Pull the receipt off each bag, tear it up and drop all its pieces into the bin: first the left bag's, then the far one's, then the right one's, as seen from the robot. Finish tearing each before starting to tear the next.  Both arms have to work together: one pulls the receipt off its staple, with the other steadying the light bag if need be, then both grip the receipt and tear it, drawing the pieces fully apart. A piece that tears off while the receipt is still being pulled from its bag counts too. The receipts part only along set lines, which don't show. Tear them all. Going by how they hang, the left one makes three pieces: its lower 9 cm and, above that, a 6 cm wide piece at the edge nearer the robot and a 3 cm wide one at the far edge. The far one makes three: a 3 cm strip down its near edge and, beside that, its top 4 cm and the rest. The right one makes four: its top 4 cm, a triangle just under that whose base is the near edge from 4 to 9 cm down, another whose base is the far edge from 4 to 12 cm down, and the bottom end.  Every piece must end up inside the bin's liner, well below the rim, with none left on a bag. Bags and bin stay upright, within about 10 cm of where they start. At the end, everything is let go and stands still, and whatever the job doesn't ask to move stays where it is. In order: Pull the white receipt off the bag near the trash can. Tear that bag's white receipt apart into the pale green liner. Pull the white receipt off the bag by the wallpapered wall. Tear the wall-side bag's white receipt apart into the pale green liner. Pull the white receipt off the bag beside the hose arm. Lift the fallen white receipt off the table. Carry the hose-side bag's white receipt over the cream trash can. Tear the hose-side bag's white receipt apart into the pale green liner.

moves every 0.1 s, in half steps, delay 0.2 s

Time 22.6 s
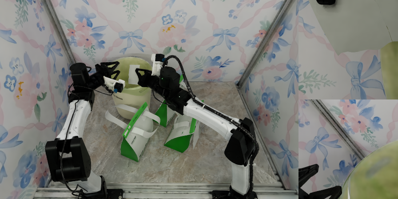C551 R488623396433500574548576544000 L465625399565499576496600505046

R496514556440498582500 L515480447508490485500
R493520580463498562500 L534490454508492485500
R497514593478498551500 L554502458505496484500
R506488567491498538500 L544514499501496489500
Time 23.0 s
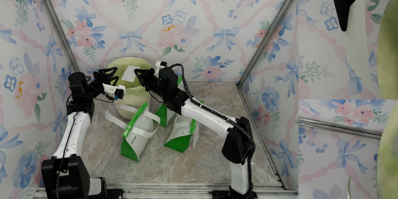C551 R486629402433500574508599507000 L467624390560495580502600505046

R508466531500498527500 L530516535496498495500
R507448496507498515500 L515502556
R509438481509500510500 L518494557501496497500
R509444481510500505500 L525480540506498498500
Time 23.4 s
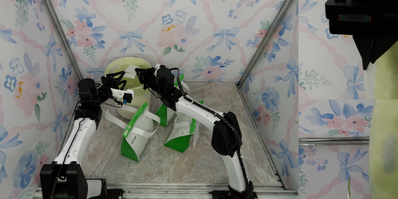C551 R487634412435499576496600498000 L473629391559496581505600501046

R509444481510500505500 L532472528510502499500
R509444482510500505500 L522470518510502499500
R510444484510500505500 L514476510508502500500
R510444484510500505500 L508480506506502498460
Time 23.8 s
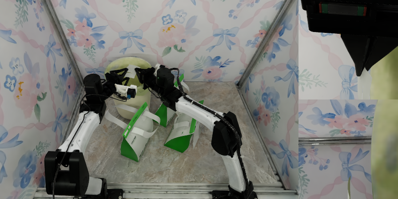C551 R487634412434499575496600498000 L477629396559496581505600501046

R510446484510500505500 L508482504506502498460
R508454487508500504500 L508482504506502498475
R503474491505500503500 L506480505508502498500
R498490494 L502486506
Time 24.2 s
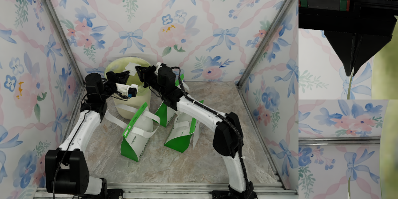C551 R489629410435495576494600501000 L477628396559495581505600502001

R496492495 L502490506
R496494495 L502490506
R499498503502498499500 L499490504
R499502509500496500500 L498492501
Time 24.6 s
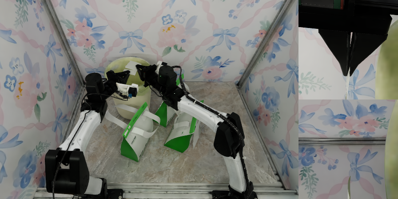C551 R489628410436495576494600502000 L478627396559494580505600503001

R503504516 L497492497
R508508525 L496494495
R515512535 L495492491499498498500
R520516544 L494490487498498494500
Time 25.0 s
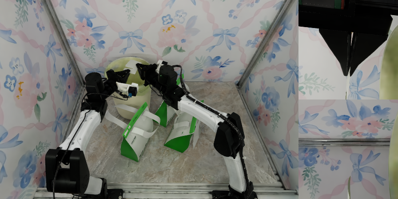C551 R489626410436493576493600503000 L478625396560492580506600506001

R517520535497502499500 L474498496492492480500
R519526528496508499500 L454508502484488469500
R520534529493510498500 L453516504485486471500
R518538526492510496500 L447520519482484474500
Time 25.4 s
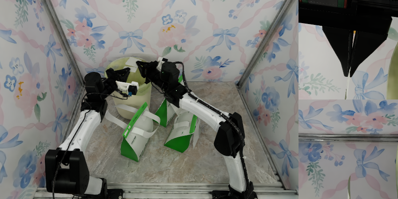C551 R489623410433491573492600504000 L478623395560488579513599505001

R520538525494512495500 L444518530480480477500
R522538523494512495500 L440520537479476479500
R523538520494514495500 L438518542482474483500
R520530517494512495500 L434512544485470484500
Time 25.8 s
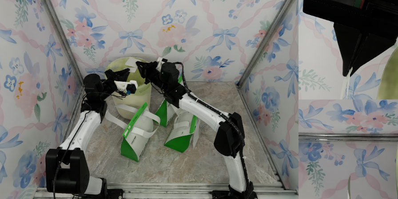C551 R489624411433492574493600504000 L478625396561488579524597496001

R521520514497510497500 L431504542490468487500
R524516516516512476500 L430498543488466489500
R521514514534512454500 L429498547486464490500
R521514514549514436500 L428496552484464488500
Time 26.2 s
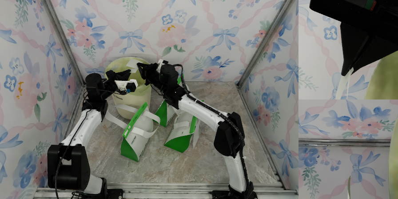C551 R490626411436492576495600506000 L479627398562491578529595489001

R519518513542512441500 L427494548487462492500
R516520512559514421500 L424492545465462454500
R514524510574514400500 L421492543443462417500
R512528511588518380500 L421490541425464387500
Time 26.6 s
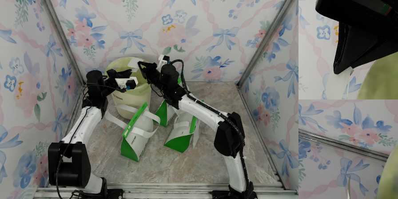C551 R491624412438489578521593530000 L480628399563496577533592478001

R512532511596520370500 L419484542416462371500
R507540510567514400500 L422476539443462403500
R504544511540508433500 L459486517466480437500
R506542513515506462500 L483498505482492468500
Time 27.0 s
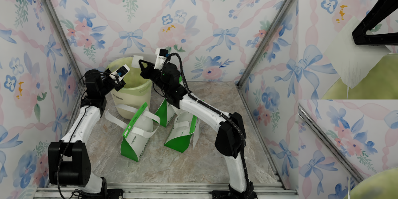C551 R491622410437487577563549560000 L471628404549498587576550458001

R507540515502504479500 L490500501491496484500
R509540514496504487500 L492500500496498493500
R509538514493504490500 L494500500
R508536512491502492500 L496500499
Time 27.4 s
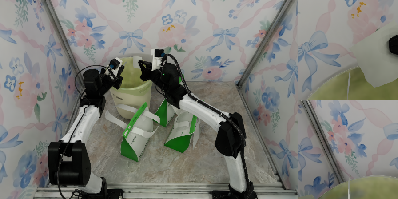C551 R490623410436487576569534564000 L469628405546498589583535457001

R505524511494502495500
R502514506
R504508505
R504506505
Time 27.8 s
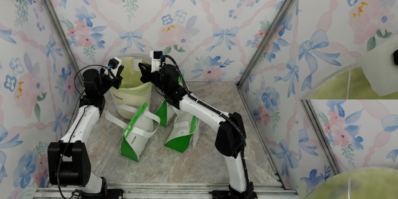C551 R490626410436492576570533563000 L469628405546498589584534458001

R504504505
R504500505
R503498503
hold
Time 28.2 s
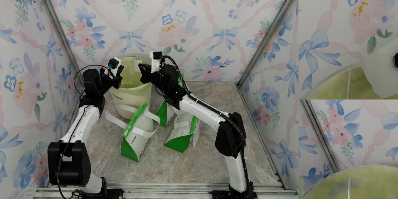C551 R490627410436493576571533563000 L469628405546498589584534458001

hold
hold
R498498501501500502524 L499500498500500500524
R498498501501500502524 L499500498500500500524
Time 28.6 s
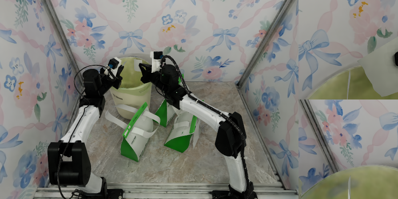C551 R490627411436493576571533562000 L469628405546498589584535458001

R498498501501500502517 L499500498500500500517
hold
hold
hold
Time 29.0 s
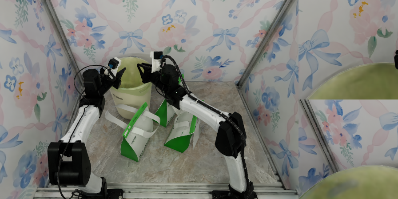C551 R490627411436492576571533562024 L468628405545498589584535458024

R524484503490498514523 L521508479485498492500
R549468504479496526523 L542516460470496484500
R573456505471496536512 L563520447462496478500
R585440503469496541500 L578526440457498476500
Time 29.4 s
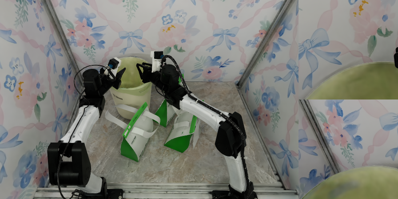C551 R492627412436492577569539561046 L469628404544501590585532458024

R581434498467494544500 L574536450455496476500
R572440496467492544500 L567546458454494479500
R569458500463492543500 L567550465452492479500
R570472503461492542500 L565542465454492481500
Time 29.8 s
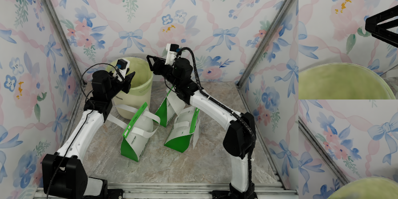C551 R507615414440487579558561554046 L483630394547512588586516452024

R571474505461492542500 L566530463459492481500
R572468503461490543500 L563520461462492480500
R572466503462490545500 L566528463461492481500
R572462503462490545500 L567538467459492483500
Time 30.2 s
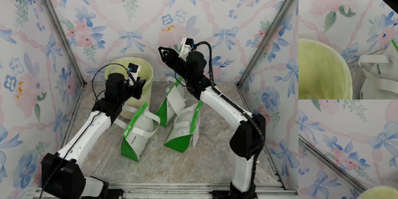C551 R520610418442487580542580543046 L495636388547526584587499451024

R571464505464492545500 L568546468458492486500
R569462506466492544500 L570556470458492486500
R563466508471494541500 L570564468457492488500
R556468506476496537500 L564560470459492490500
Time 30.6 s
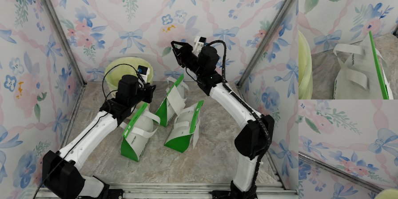C551 R534607422445488583522593528046 L507640382549537579587484453024

R537474499483496526500 L544542480470492491500
R517480493488496516500 L535536483474492491500
R502480487494494508500 L528534483479494492500
R497480484 L531532480481498493500
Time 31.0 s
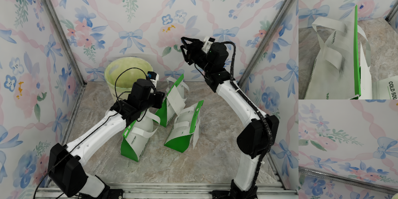C551 R542606425447489584507598518046 L515647377549547573587473458024

R498480486 L532532482482500495500
R500480485 L527532485484500497500
R500480487 L520528490487500498500
R500482487 L516526491489500497500
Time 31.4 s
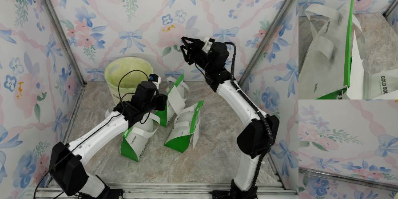C551 R542606425446489584505599516046 L518650375551551570586468461024

R501484489 L516528491489500497500
R500490494 L517532488487502498500
R499496498 L519538486487502498500
L517542486485504498500
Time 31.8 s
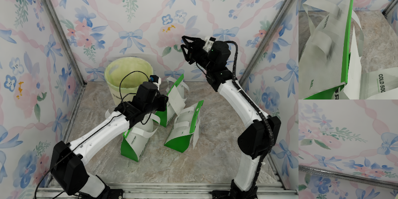C551 R542603423446488583505598517046 L519651374551551569586465463024

R499506503 L517542486487504500500
R499506503 L515536489490504501500
R499504503 L514532491492504500500
R499504503 L514530491492504500500
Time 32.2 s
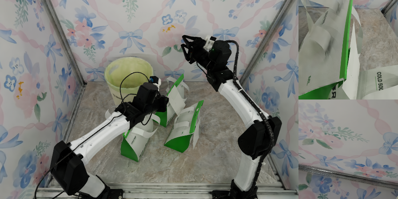C551 R542603423446488583505598517046 L519652374551553568586463464024

R499504503 L514530491492504502500
R499504503 L515528493492504502500
R499504503 L513524494494502502500
R499504503 L509516495
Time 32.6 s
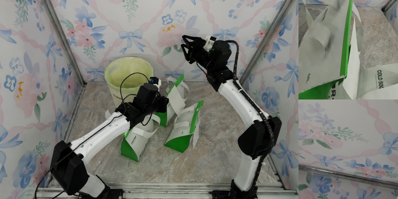C551 R542603423446488583505598517046 L520654373552554567585462464024

R499504503 L503506497
R499504503
R501504502 L499496503
R499504503 L499496503
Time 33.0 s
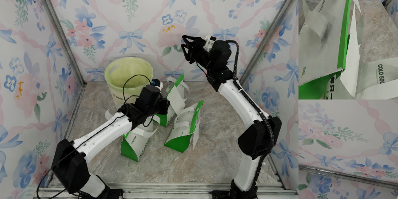C551 R542603423446488583505598518046 L521656372552556565585462464024

R499504503 L499496503
R499504503 L499496503
R501504502 L501496502
R501504502
R499504503
R499504503
R501504502 L514524506500510500500
R501504502 L528550510497520499500
R501504502 L537576512494528500500
R501504502 L538592509492532502500
R501504502 L525560507496524501500
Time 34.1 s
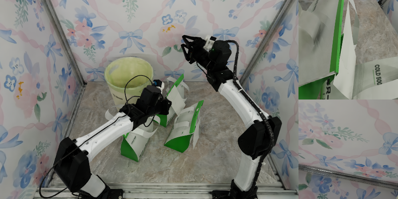C551 R542603423446488583505598518046 L524662373556556561583461459024

R499504503 L530514516505518494500
R501504502 L537480524511512488500
L537470530511508488500
R501504502 L532474530510506491500
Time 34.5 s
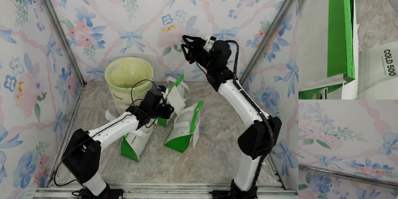C551 R542603423446488583505598518046 L529671375561558553579460454024

R499504503 L527478525508506493500
L515480514505504496500
L508482506503504497500
L503482503504502499476
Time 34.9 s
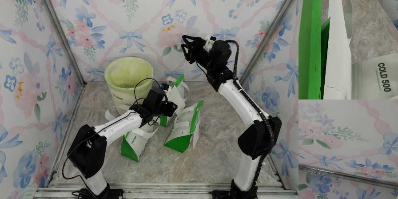C551 R542603423446488583505598518046 L533671378564556553577458452024

L503482503504502499476
L503482503504502499491
L501482504
L501482504
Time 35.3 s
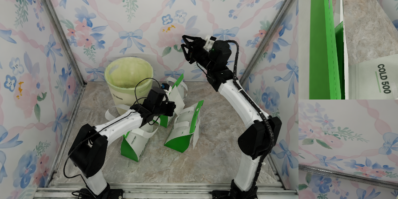C551 R542603423446488583505598518046 L533671378564556553577458452000

L503482503
L503490503
L501500504
L501508502
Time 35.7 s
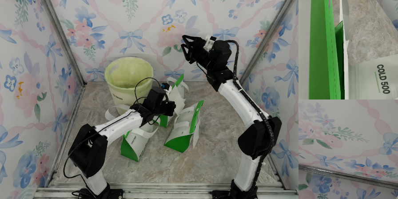C551 R542602423446488583505598518046 L533670378564555553577458451000

L501514502
L501520502
L501524502
L499530503
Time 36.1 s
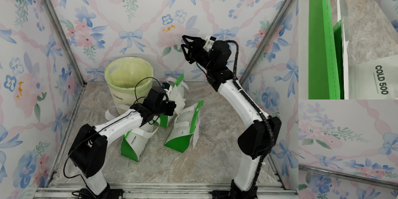C551 R542603423446488583505598518046 L533670378564555554576458451000

L498528501
L496526501
L496524499
L496524499
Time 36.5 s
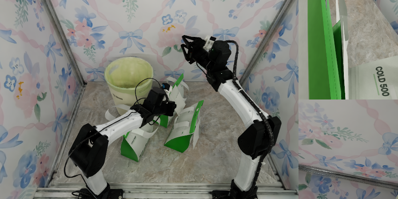C551 R542603423446488583505598518046 L533670379565554554576458450000

L496524499
L496524499
L496522499
L496516499
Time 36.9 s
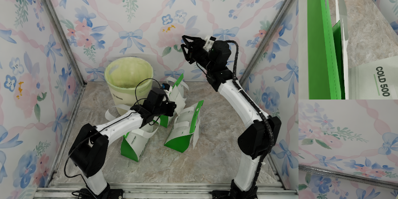C551 R542603423446488583505598517046 L533671379565553554576458449000

L496516499
L495516497
L495516497
L495514497
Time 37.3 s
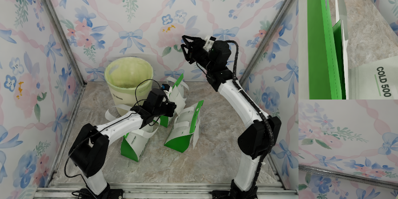C551 R542603423446488583505598517046 L534671379566552555575458449000

L495514497
L495514497
L497514497
L497514497
L497512497
L497506499
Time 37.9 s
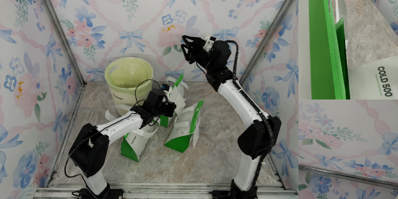C551 R542603423446488583505598517046 L533672379565553554576459449000

L501488502
L503480503505500494500
L505480503505500494500
L505480503505500494500
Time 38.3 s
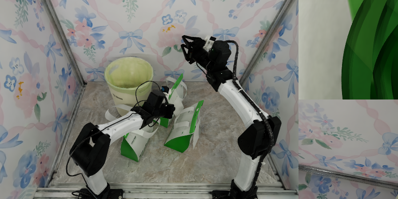C551 R542603423446488583505598517046 L532676378564556553577459451000

L503480503505500496500
L505480503505500496500
L505480503505500496500
L503482503505500496500
L503482503505500496500
L503482501
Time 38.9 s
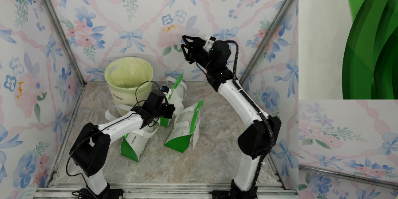C551 R542603423446488583505598517046 L532676378564556553577459451000

L503486501
L502488499
L502488499
L500490500
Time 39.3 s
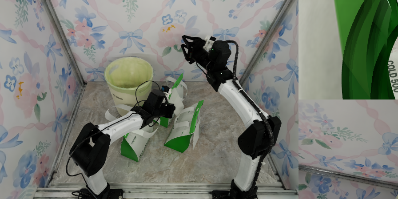C551 R542603423446488583505598517046 L533675379564555553576459451000

L500490500
L500492500
L502494499
hold
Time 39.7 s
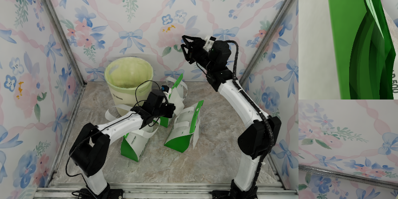C551 R542603423446488583505598517046 L533674378565554554576458450000

hold
hold
hold
hold
